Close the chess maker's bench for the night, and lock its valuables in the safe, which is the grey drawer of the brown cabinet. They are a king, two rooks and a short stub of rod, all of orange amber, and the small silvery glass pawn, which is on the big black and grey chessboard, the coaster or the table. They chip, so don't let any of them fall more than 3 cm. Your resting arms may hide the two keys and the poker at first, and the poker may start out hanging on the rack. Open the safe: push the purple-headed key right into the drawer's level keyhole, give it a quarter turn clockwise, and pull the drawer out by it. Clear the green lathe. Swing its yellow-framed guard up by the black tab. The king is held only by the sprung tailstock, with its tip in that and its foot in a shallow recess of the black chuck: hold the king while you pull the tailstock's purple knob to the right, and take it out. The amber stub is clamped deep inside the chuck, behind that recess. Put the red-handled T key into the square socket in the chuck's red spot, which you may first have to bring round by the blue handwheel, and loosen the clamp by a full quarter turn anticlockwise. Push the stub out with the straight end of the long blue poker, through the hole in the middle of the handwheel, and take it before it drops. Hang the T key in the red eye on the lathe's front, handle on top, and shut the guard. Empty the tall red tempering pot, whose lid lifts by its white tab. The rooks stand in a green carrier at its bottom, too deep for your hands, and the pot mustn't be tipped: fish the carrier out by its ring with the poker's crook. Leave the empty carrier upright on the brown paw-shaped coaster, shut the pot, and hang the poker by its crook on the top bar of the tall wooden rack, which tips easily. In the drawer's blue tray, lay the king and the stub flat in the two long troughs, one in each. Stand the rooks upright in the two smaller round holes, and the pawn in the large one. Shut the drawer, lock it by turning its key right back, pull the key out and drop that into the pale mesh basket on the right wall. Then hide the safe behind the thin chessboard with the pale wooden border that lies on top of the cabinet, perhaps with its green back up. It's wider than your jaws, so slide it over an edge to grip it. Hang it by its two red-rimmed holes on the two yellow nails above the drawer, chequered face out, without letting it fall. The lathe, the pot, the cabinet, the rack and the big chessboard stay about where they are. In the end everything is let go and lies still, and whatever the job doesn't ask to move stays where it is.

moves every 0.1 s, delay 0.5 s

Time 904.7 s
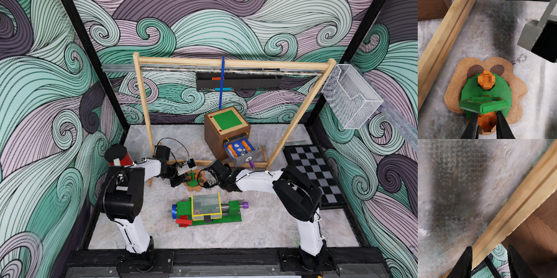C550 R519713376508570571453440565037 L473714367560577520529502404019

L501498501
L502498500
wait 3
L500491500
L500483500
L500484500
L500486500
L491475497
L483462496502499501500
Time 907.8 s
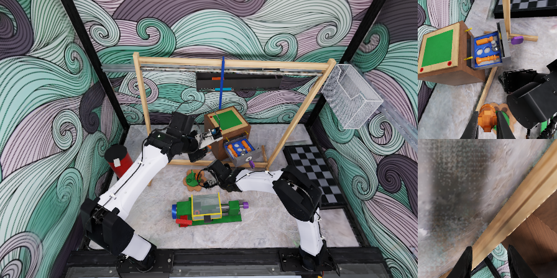C550 R519713376508570571453440565037 L498653366556570544532531410019

L528508521498471502500
L517506522499472500500
L514505530500471497500
L513503536500469494500
L508499532502475494500
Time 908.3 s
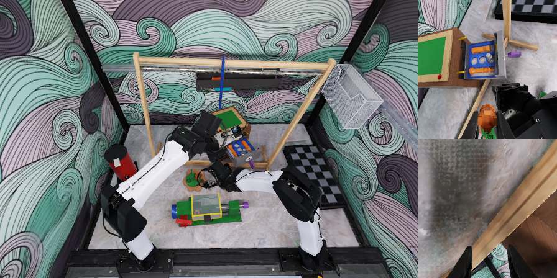C550 R519713376508570571453440565037 L514654366548575545539528412019

L506502536501475492500
L504502539501474490500
L504497535503478491500
L502502539502477490500
L500504544502475488500
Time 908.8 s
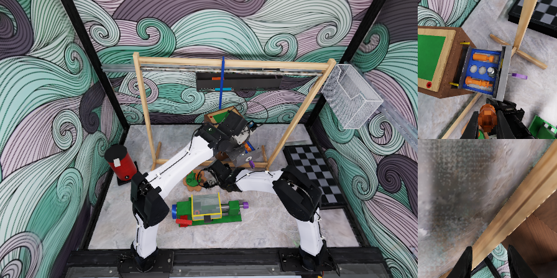C550 R519713376508570571453440565037 L526658373537577551560522423019

L498500540503479490500
L496504544503477489500
L497505546503476487500
L497500540504479489500
L495509536503481492500
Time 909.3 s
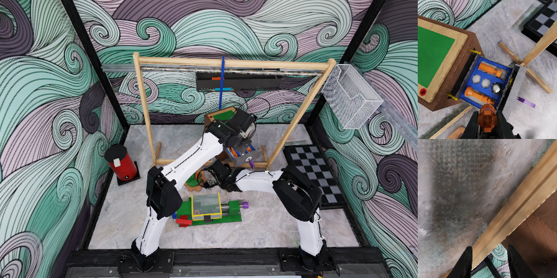C550 R519713376508570571453440565037 L531661383534576555576512437019

L494515531502483494500
L494511526503485496500
L493514522503488498500
L492513519503490500500
L492513517504491501500
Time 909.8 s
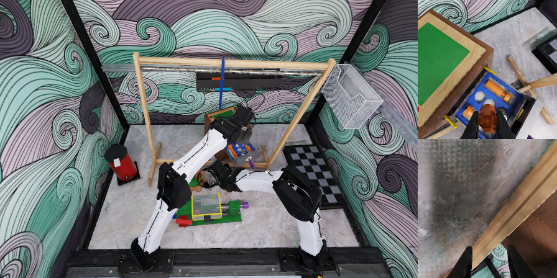C550 R519713376508570571453440565037 L533667395531574559589500454019

L492512516503492502500
L491516515503492503500
L491514514503493503500
L491512514503493502500
L491511514503493502500
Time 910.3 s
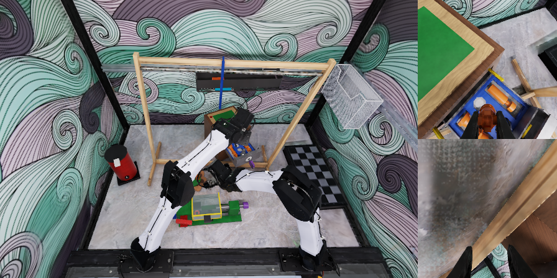C550 R519713376508570571453440565037 L533672398530575559591496459019

L491512514503493502500
L491514514503493503500
L491516514502493503500
L491512514503493503500
L490509513503493502500
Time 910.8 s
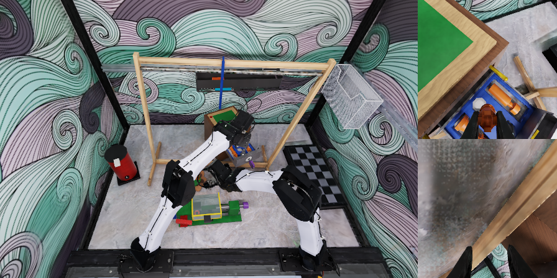C550 R519713376508570571453440565037 L534677398528577558591497459019

L490504513504493502500
L490502513504493501500
L490501513504493501500
L490502513504493501500
L491501512504493501500
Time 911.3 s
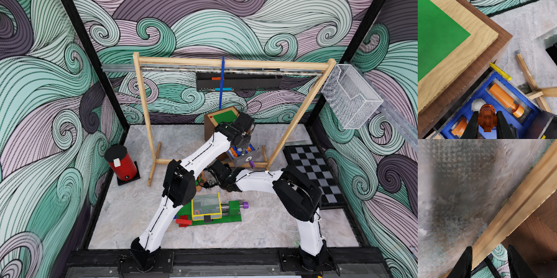C550 R519713376508570571453440565037 L534680398527578557591498460019

L494501509503495501500
L497500505502497501500
L499501502
hold
hold
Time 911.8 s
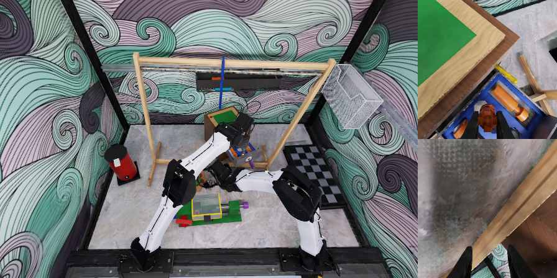C550 R519713376508570571453440565037 L532681400524577559593499463019

hold
L502499499
L501499499
L501498499
L501497499
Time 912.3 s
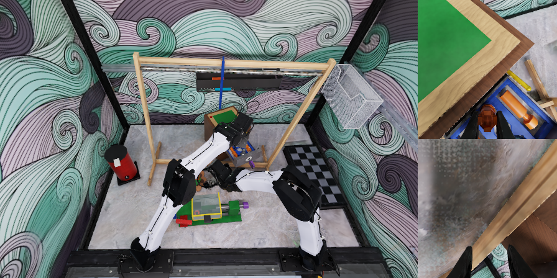C550 R519713376508570571453440565037 L531681402522576561594500466019

L501497499
L501497499
L501497499
L501499498
hold
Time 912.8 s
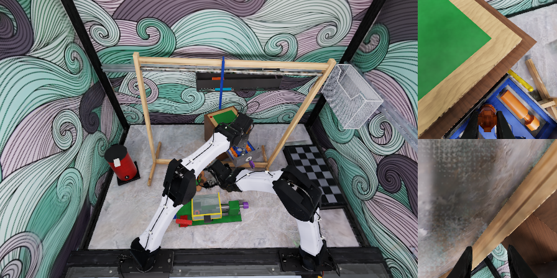C550 R519713376508570571453440565037 L531682402522576561594501466019

L500501498
L500501498
L501503496
L501504494
L501506492
L501500494
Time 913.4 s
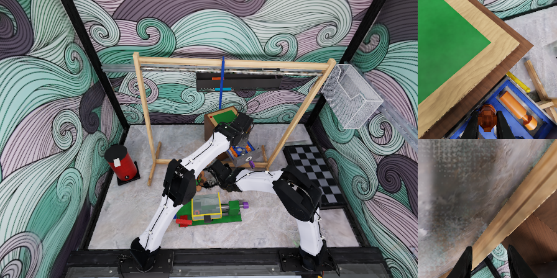C550 R519713376508570571453440565037 L531681402522576561594500466019

L501494496
L501494496
L500495496
L500494496
L500494495
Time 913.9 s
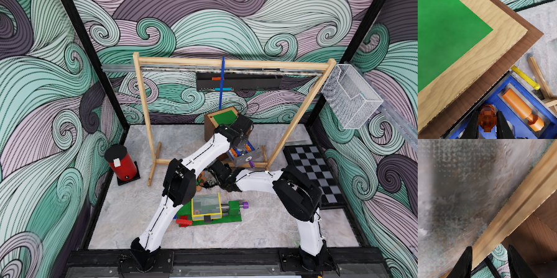C550 R519713376508570571453440565037 L530684402521577560594501466019

L500495495
L500495496
L500495498
L500493500
L499493501
L499493501
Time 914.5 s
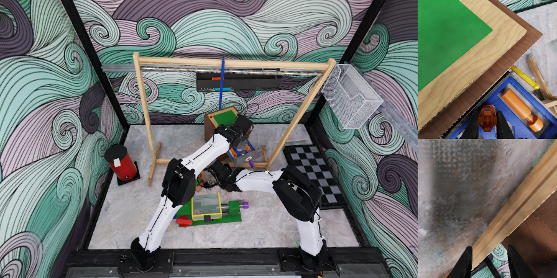C550 R519713376508570571453440565037 L530684401521577561594501466019

L499493501
L500495501
hold
hold
hold
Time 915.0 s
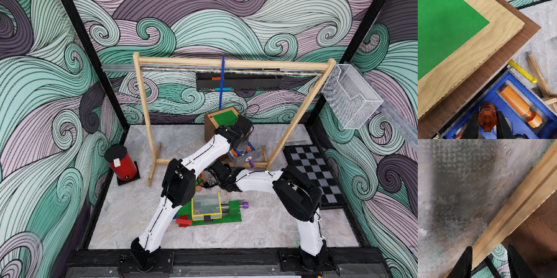C550 R519713376508570571453440565037 L531684400521577560594501466019

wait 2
L502500502
L503500503
L502500503
L502506502
L500515501
L500518501
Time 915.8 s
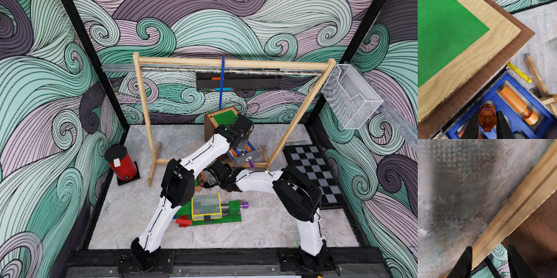C550 R519713376508570571453440565037 L531682400522577561594500466019

L500521501
L501524501
L501521501
L502514502
L502510503
L502510502
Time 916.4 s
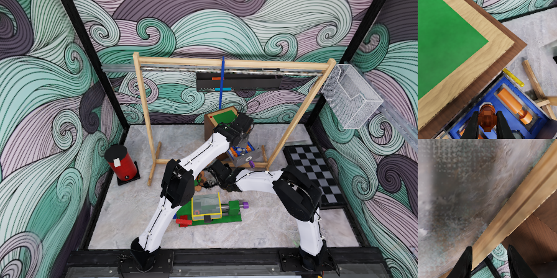C550 R519713376508570571453440565037 L531680401523575562594500466019

L501511502
L501511502
L501510502
L501508501
L501508501
